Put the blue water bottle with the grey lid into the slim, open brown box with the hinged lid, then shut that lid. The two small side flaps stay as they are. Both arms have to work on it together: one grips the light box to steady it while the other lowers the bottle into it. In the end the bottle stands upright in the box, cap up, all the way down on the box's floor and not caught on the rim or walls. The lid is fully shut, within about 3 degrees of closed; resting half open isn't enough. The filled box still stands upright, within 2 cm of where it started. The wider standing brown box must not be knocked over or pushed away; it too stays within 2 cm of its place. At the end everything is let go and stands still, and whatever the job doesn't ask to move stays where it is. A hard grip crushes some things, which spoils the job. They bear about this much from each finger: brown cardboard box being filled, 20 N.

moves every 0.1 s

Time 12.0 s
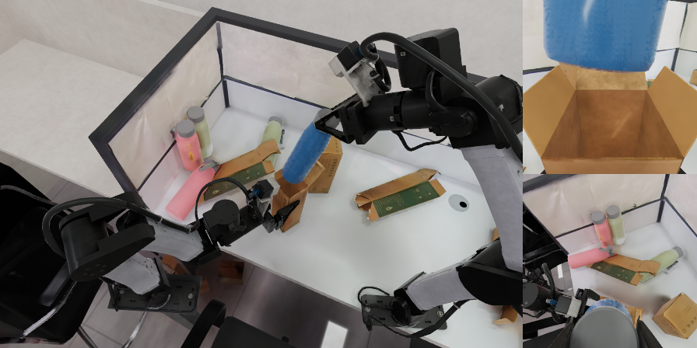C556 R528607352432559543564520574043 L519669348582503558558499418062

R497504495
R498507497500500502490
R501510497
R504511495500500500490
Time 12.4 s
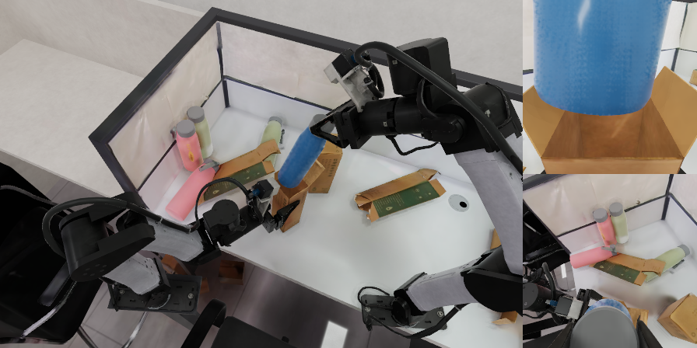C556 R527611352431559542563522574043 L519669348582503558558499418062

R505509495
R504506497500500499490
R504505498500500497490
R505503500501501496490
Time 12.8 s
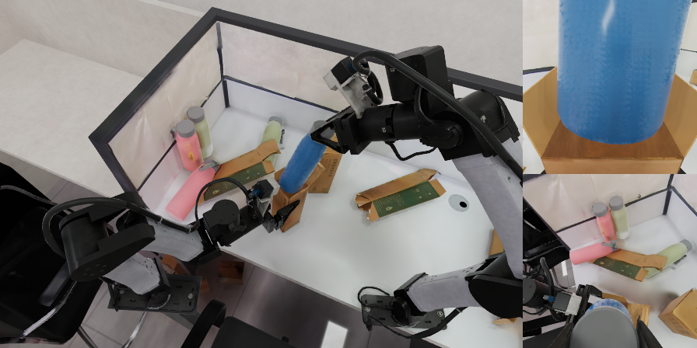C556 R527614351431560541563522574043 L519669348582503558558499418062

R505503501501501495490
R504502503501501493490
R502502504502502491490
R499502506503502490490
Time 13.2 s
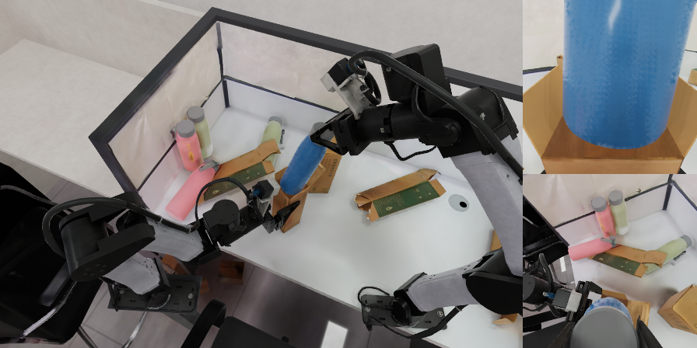C556 R527614350434563540564521574043 L519669348582503557557499418062

R498502507503502489490
R497502508503502489490
R496503507503503489490
R494504507504503488490
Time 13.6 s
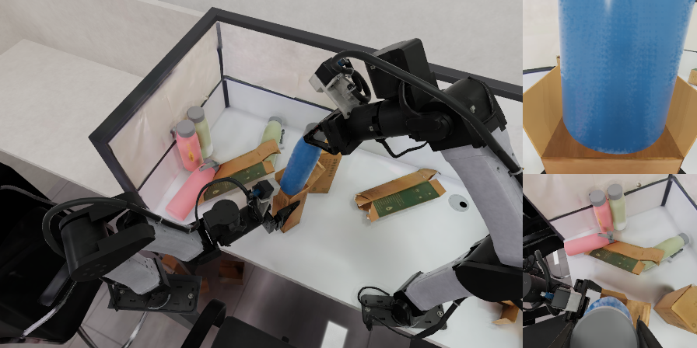C556 R524614350438568540565515575043 L519669348582503557557499418062

R492506507503503488490
R490509508503503488490
R487512510503504490490
R484515511503504491490
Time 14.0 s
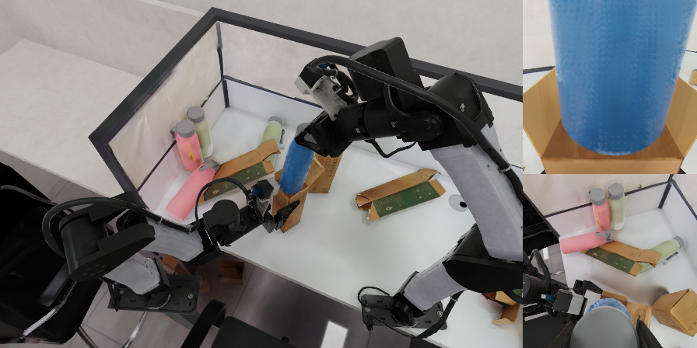C556 R519613349442570543565507576043 L519669348582503557557499418062

R485525512502506493490
R485536512500508494490
R494551507496509492506
R502567501492509489500
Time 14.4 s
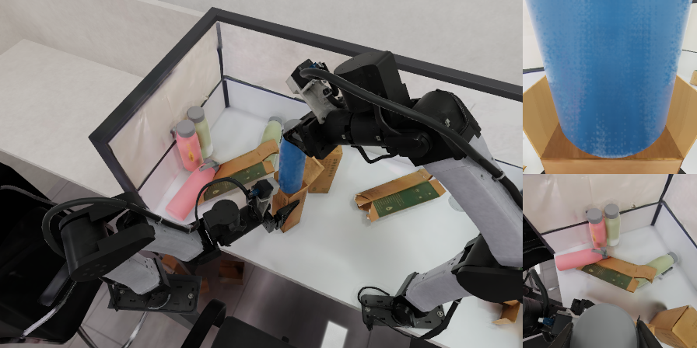C556 R515613351440560552568504573043 L519669348581503558558498419062

R503569501489507486500
R503581500485507482500
R501577502485505481500
R501576502484504480500
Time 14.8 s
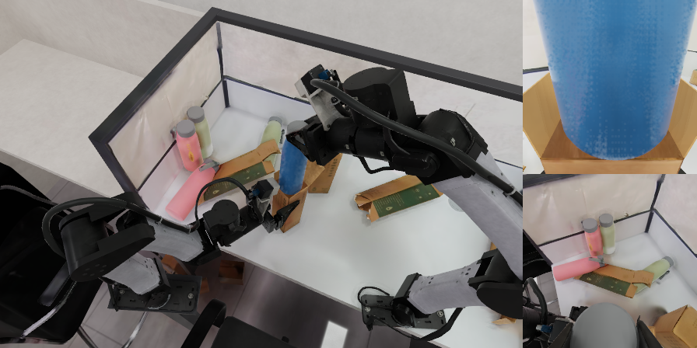C556 R516613350440555558572506569043 L519669348582503558558499418062

R500576502483502479500
R500576501483502479500
R499576501483501479500
R499575501483501479500
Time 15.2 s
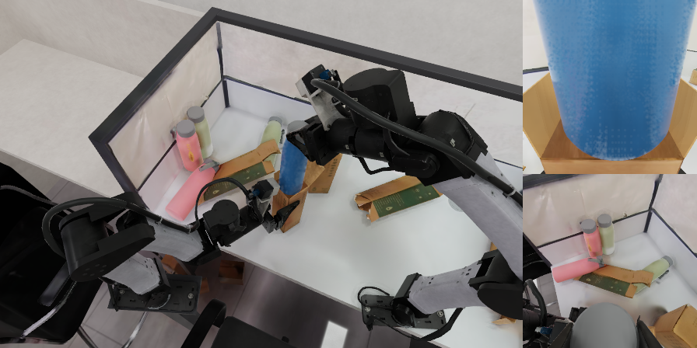C556 R517613350440555559573506568043 L519670348582503558558499418062

R499575501483501479500
R499575501483500479500
R499575501483500479500
R499575500483500479500
R499575500483500479500
R499575500483500479500
R499575500483500478500
R500500500500500500500
hold
R499511501497500497500
R499512501497500497500
R496503500499500495490
R494493499500500494490
R489491496503500491490
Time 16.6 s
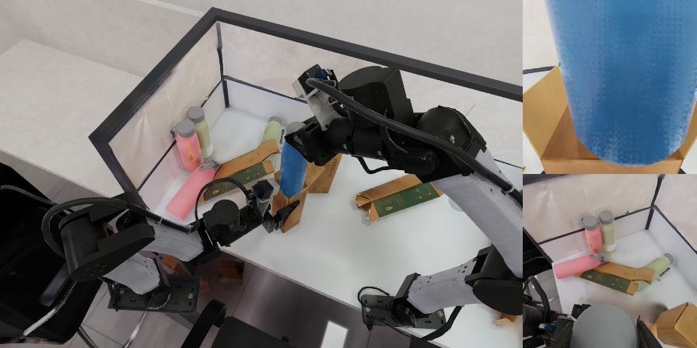C556 R516612349441557557572506569043 L519669348582503558558499418062

R488491497507501490490
R491491499509502490490
R498490504509504492490
R499491505509504493490
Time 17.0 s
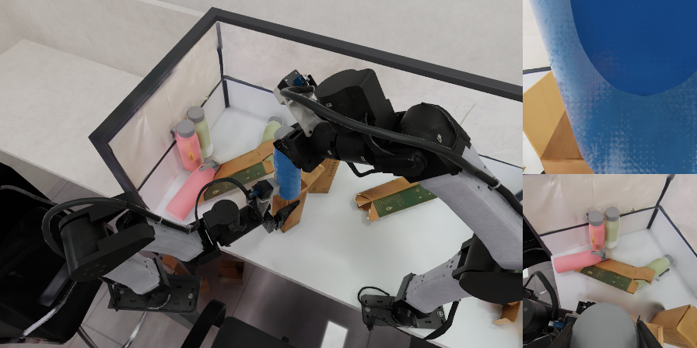C556 R510612346445560557570497571043 L519669348582503558558499418062

R499492504508503493490
R498494503508503492490
R498494503508503492490
R498495503508503493490
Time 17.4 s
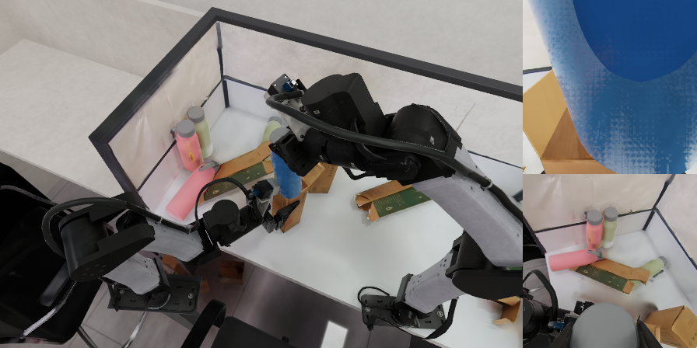C556 R508611344448561560570489571043 L519669348582503558558499418062

R499495504508503494490
R501495505506503495490
R502494506505503496490
R503494507505503497490
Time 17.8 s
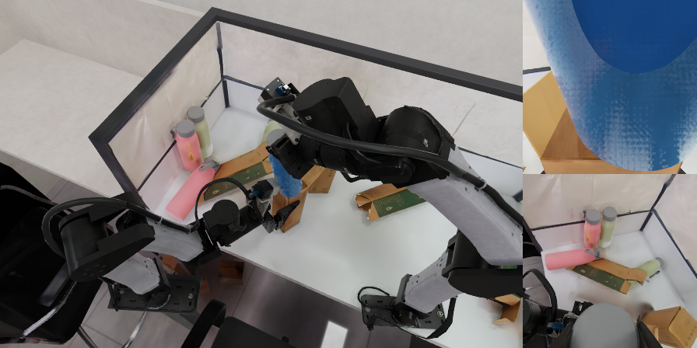C556 R507611344450561561569486571043 L519669348582503558558499418062

R504494507505503498490
R504495507504503498490
R504495506504503498490
R503495506504502498490
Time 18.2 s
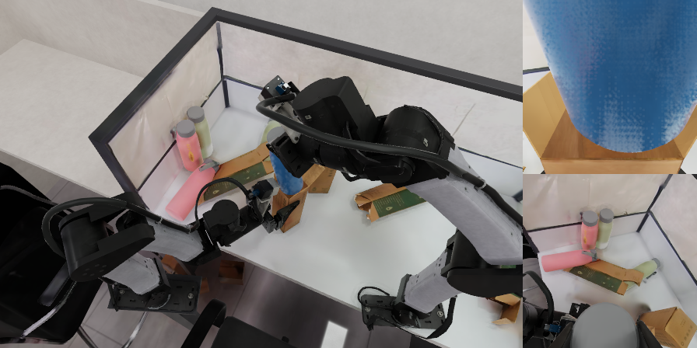C556 R507611345451560563570484569043 L519669348582503558558499418062

R503497504503501498490
R502499502
hold
hold
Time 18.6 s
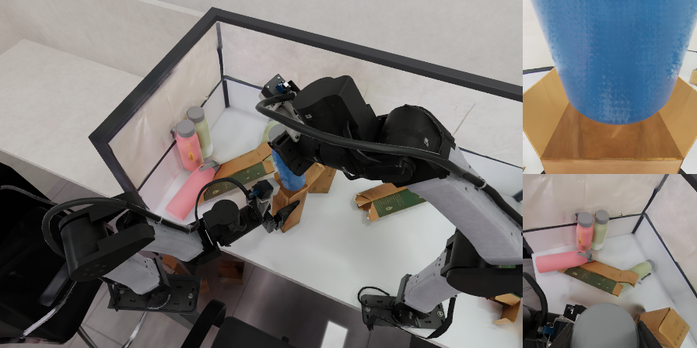C556 R508610345453559565570481568043 L519669348582503558558499418062

hold
hold
R498504501500500501490
R496508503501500501490
R497512502
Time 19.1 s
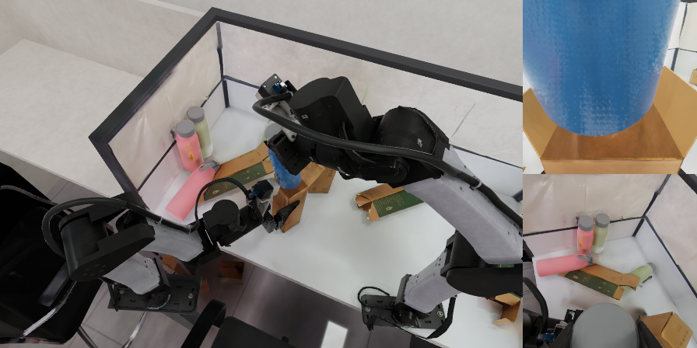C556 R506611346452558565570481568043 L519669348582503558558499418062

R503513498
R506505496499500502490
R506505495
R504505495497500503490
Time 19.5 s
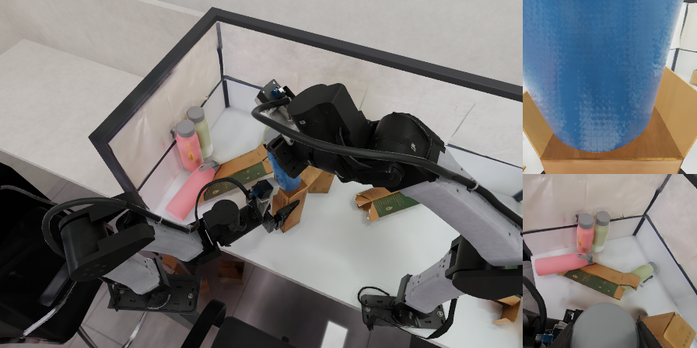C556 R506613346452558566570481568043 L519669348582503558558499418062

R503505495496499504490
R504505496495499505490
R504505496494499507490
R505506497493498508490
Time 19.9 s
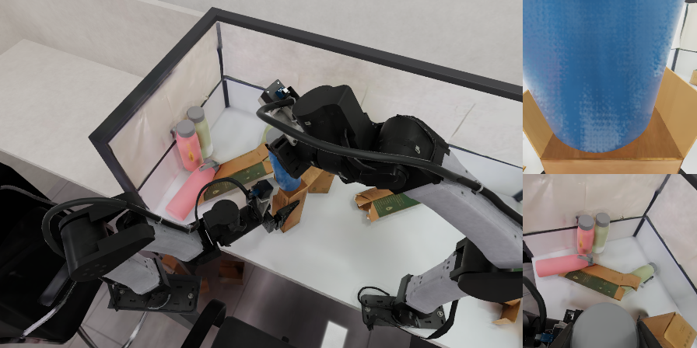C556 R507613346450557566571483568043 L519669348582503558558499418062

R506506498493498509490
R506508498492498509490
R506509498492498508490
R504510498492498507490
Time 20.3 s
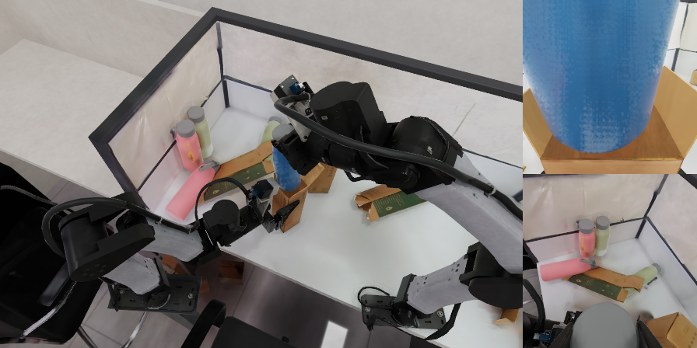C556 R510612348447555565572489569043 L519669348582503558558499418062

R501510496493498505490
R499510495494498504490
R498510495494498503490
R497510495494498503490
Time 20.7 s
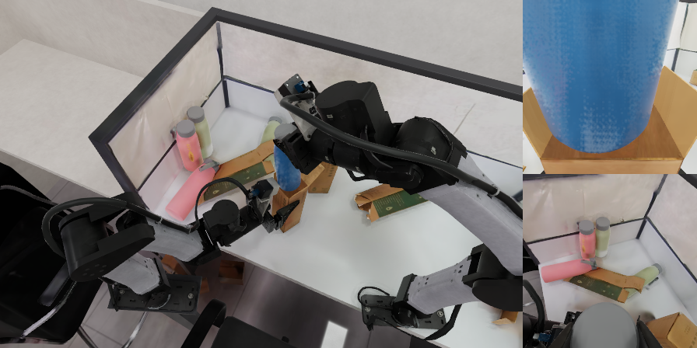C556 R511612348446554564572491569043 L519669348582503558558499418062

R497510495494498503490
R496510495494498502490
R495509495494497502490
R494509495495497501490
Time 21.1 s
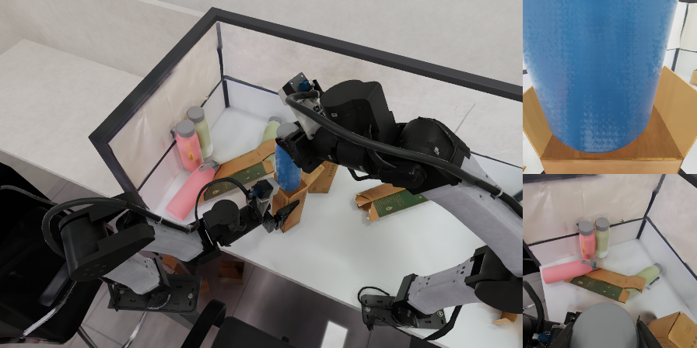C556 R512612349445553564573493568043 L519669348582503558558499418062

R494509495495497501490
R494509495496498500490
R494509495496498500490
R494508495496497500490
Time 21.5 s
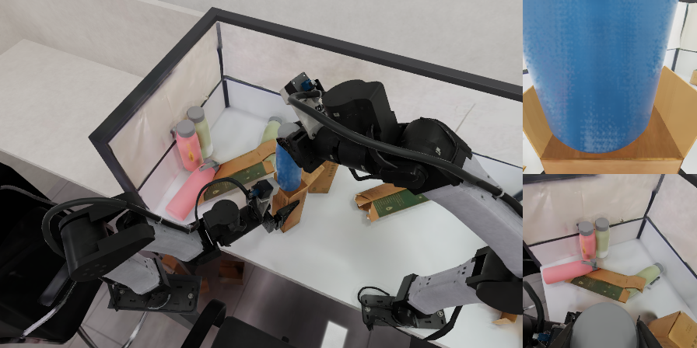C556 R512612349445553564573494568043 L519669348582503558558499418062

R493508495496497500490
R493508495496497500490
R494504496498499496490
R495500497499499492490
R492498496501499491490
R490498496504500491490
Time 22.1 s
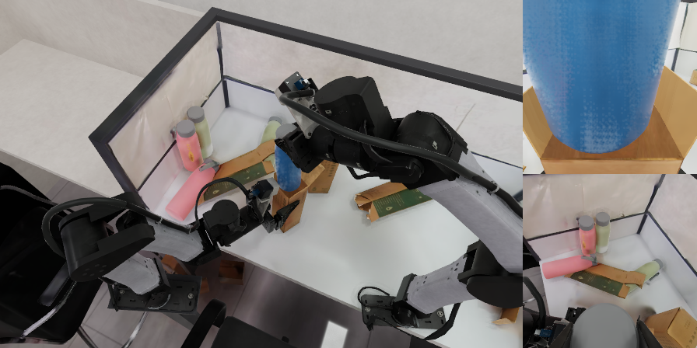C556 R511612348448557563573491568043 L519669348582503558558499418062

R490498496506500491490
R493498498505499493490
R496498499504499496490
R499499500503499497490
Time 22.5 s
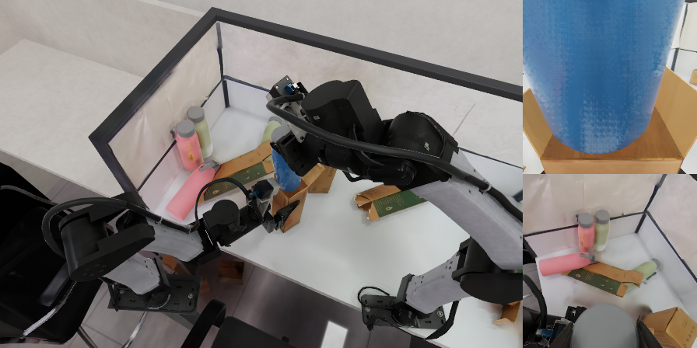C556 R509613347450558564572487568043 L519669348582503558558499418062

R499499500503499496490
R498496501501500497490
R498492502499500497490
R499491500
R500490497502501499490
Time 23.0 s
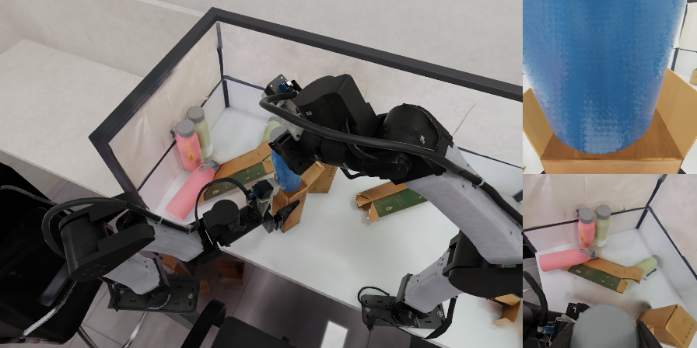C556 R509613346452562562571486569043 L519669348582503558558499418062

R502494497
R501496498503501500490
R501493501504501502490
R501490501504501503490
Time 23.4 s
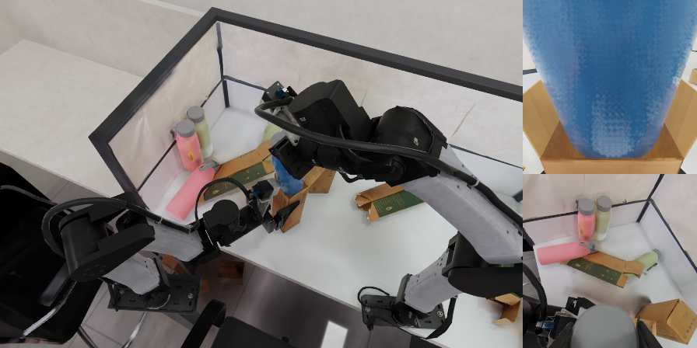C556 R509616345455565561571485569043 L519669348582503557557499418062

R501486500505500503490
R502484500505500504490
R502484500505500504490
R502484500505500504490
R502484500505500504490
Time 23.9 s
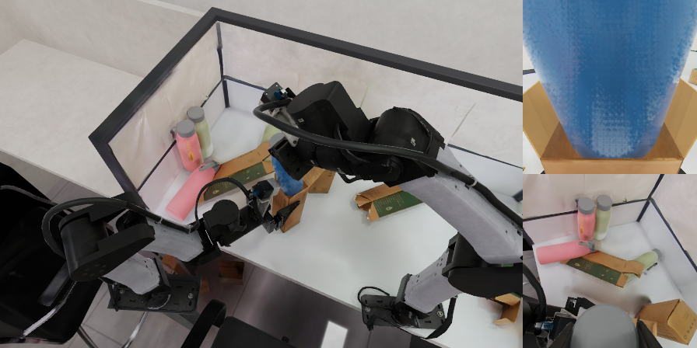C556 R508616346455565561571485569043 L519669348582503557557499418062

R503484500505500504490
R503485500504501503490
R504489500503501502490
R504492501
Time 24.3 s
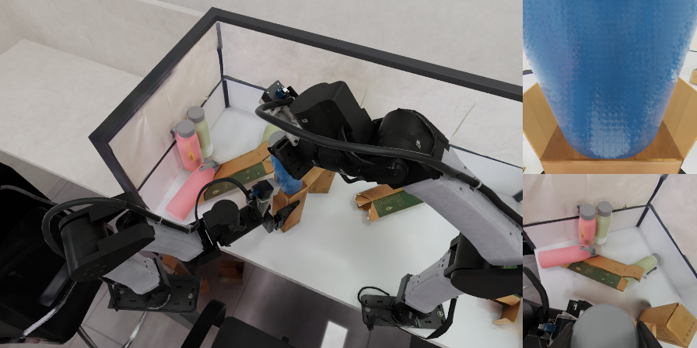C556 R508614345453562563571485569043 L519669348582503557558499418062

R504492502
R503493502
R503495502
R503498502
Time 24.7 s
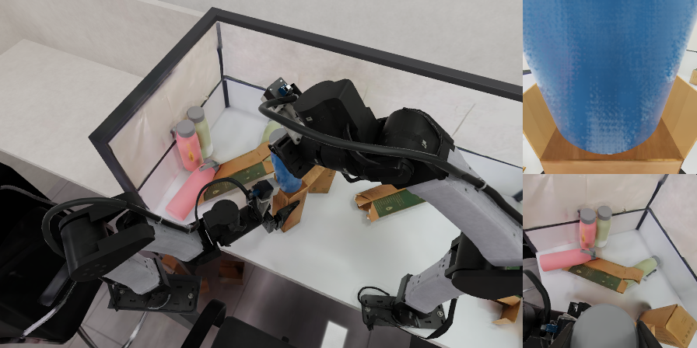C556 R508612345452561563571485569043 L519669348582503558558499418062

R502500502
R502500502
R502500502
R502500502
R502501502
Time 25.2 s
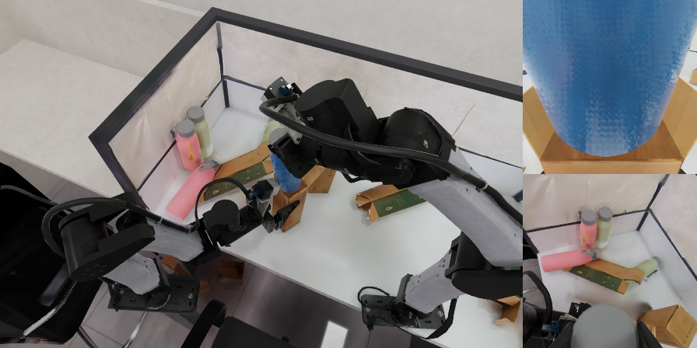C556 R508612345451560563571486569043 L519669348582503558558499418062

R502502502
R502502502
R502502502
R502502502
R505501503
R509499504500502499490
R508502503
R507504504
R505506503
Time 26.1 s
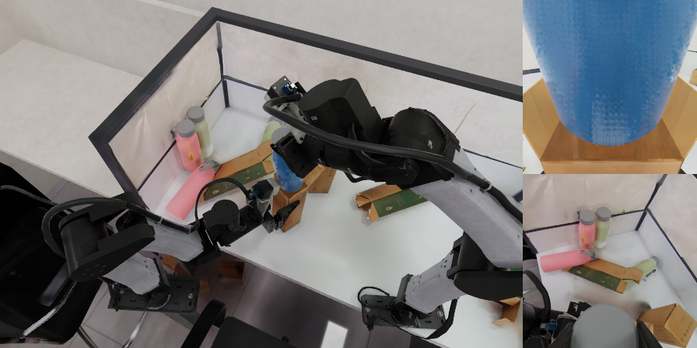C556 R509611345451560563572486568043 L519669348582503558558499418062

R502509502
R498511500499500498490
R495511498499499498490
R496509498
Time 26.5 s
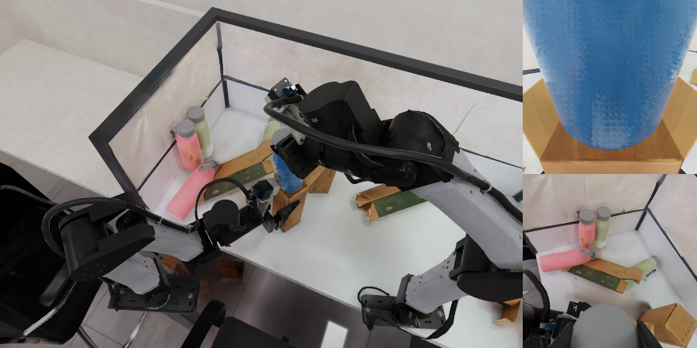C556 R509612345451560563572486568043 L519669348582503558558499418062

R496509498
R496510497500498498490
R497512497
R497512497
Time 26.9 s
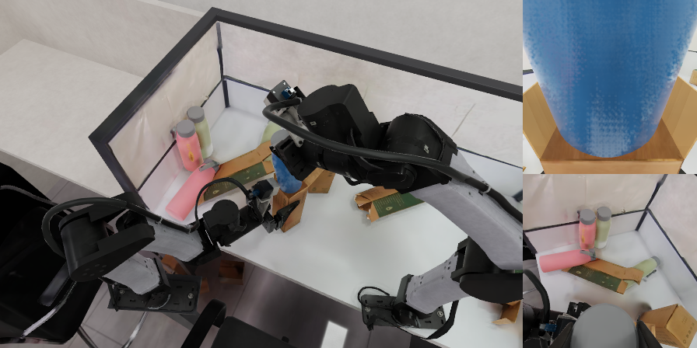C556 R509613345451559564572486568043 L519669348582503558558499418062

R498513498
R498515499
R497515499498499497490
R496515500498499497490
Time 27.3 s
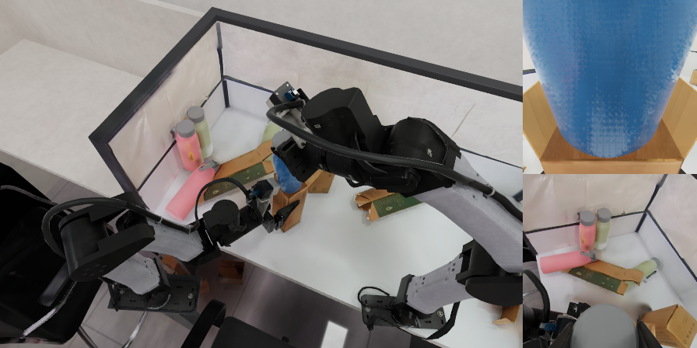C556 R509613344450558564572486568043 L519669348582503558558499418062

R496515500498499497490
R496515500498499497490
R496515500498499496490
R496515500498499496490
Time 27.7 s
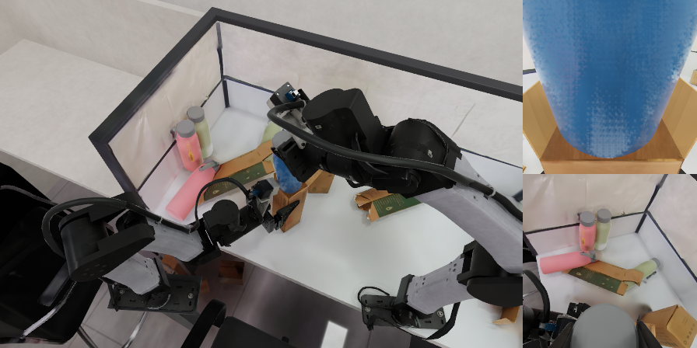C556 R510613344450558565572486568043 L519669348582503558558499418062

R496514500498499496490
R496514500497500496490
R496513500497500496490
R496513500497500496490
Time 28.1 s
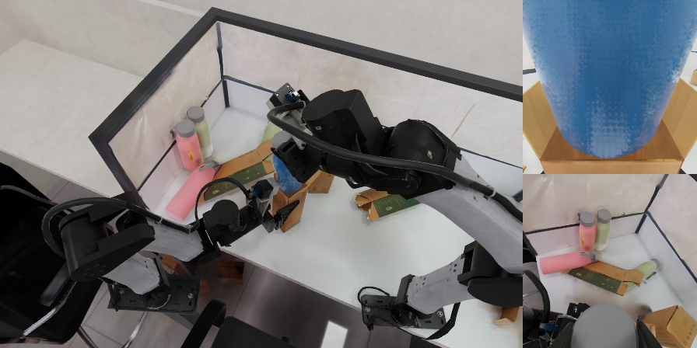C556 R509613344450557565572485568043 L519669348581503558558499419062

R496513501497500497490
R497512501497500497490
R497512501497500497490
R498512502498500497490
R497511502498500497490
R498512501497500497490
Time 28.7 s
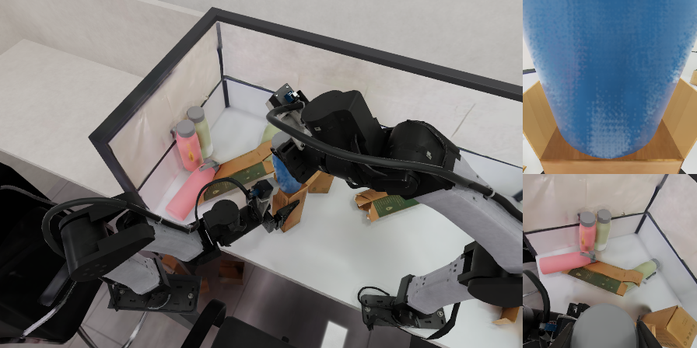C556 R509613344450557565571485568043 L519669348581503558558499419062

R498512501497500497490
R498512501497500497490
R498511501497500497490
R498512502497500497490
R497511502498500497490
R497511501498500497490
R502507496501500500490
R507501491505499503490
R511500486506499505490
R512498484506498505490
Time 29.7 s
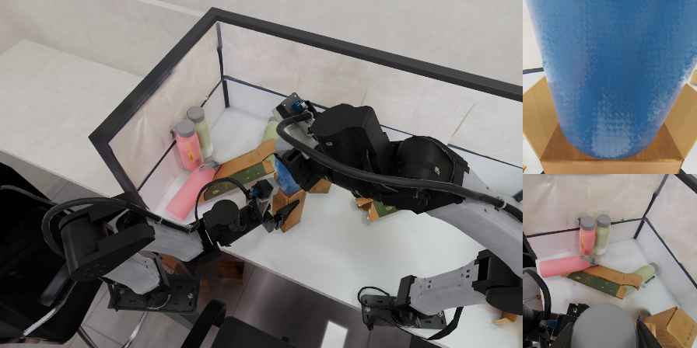C556 R511615341448553567571484568043 L519669348582503558558499418062

R509497484504499504490
R507488485504499505490
R506488488501499505490
R504489491500499506490
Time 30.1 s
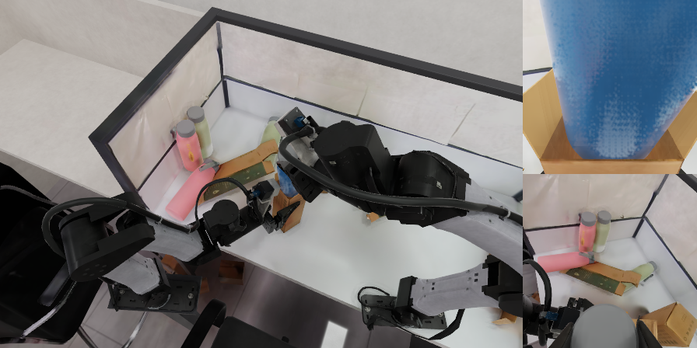C556 R512617339448551569571481568043 L519669347582503557557500418062

R505490495498499507490
R505491498496499507490
R505492502494499508490
R505493504492499508490
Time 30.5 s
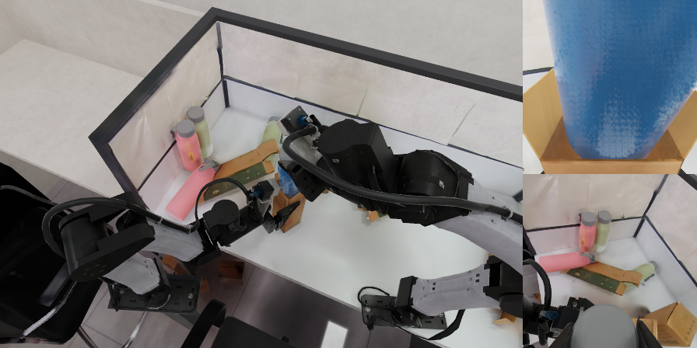C556 R513617340447551568571483568043 L519669347582503557557500418062

R504493503493499508490
R502494503493500507490
R502494504493500507490
R501494505493500506490
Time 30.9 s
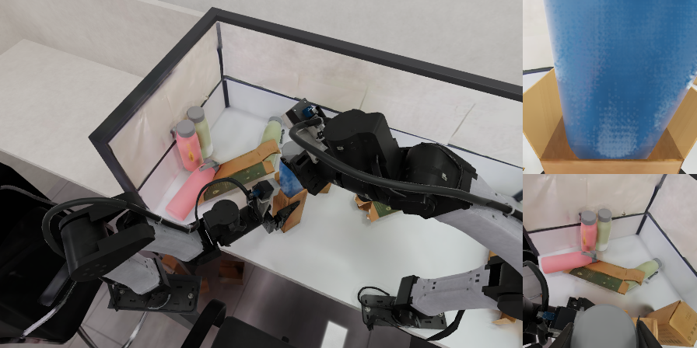C556 R514617342446553565572488569043 L519669348582503557557500418062

R500495506493500506490
R500495506494500506490
R500494504495499506490
R499494501496499505490
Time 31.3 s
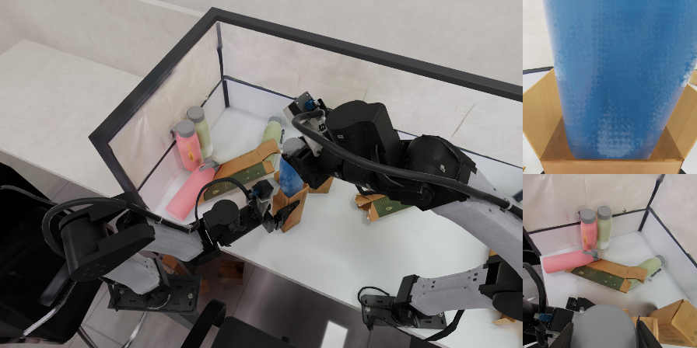C556 R514618344446555563572492569043 L519669348582503558558499418062

R499493499497499505490
R499492499498499505490
R499492498498499504490
R499492498498499504490
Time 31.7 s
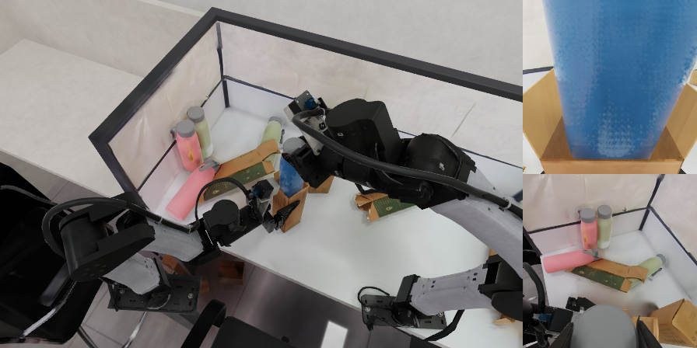C556 R515618344445556563572493569043 L519669348582503558558499418062

R499492498498499504490
R499492497499499504490
R498491496499499504490
R498491496500499504490
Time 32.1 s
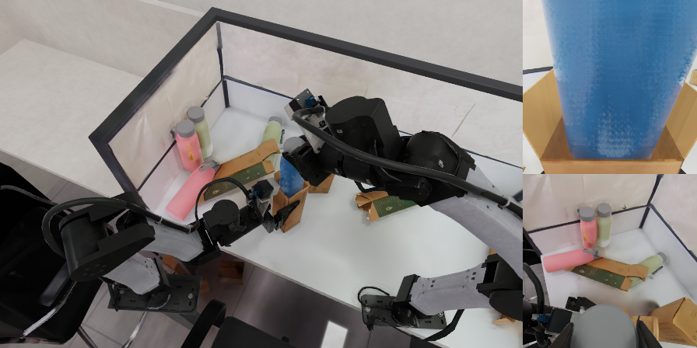C556 R515618345446557562573494569043 L519669348582503558558499418062

R499491497500499504490
R499491497501499504490
R499492497501499504490
R499492497501499503490
R501495505495500503490
R502498514490500503490
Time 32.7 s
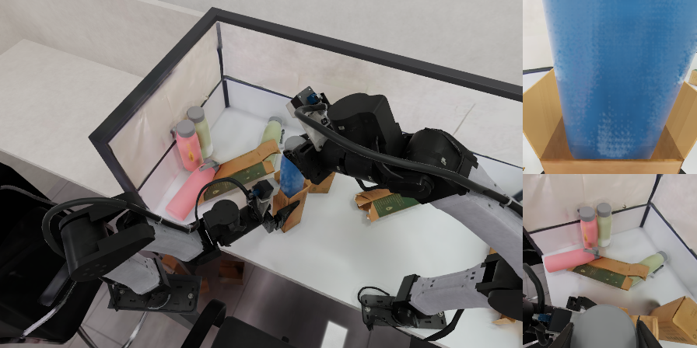C556 R516617346445558561573497568043 L519669348582503557557499418062

R502510515490501504490
R500524513493500503490
R500538508496502500505
R500549503496503497500
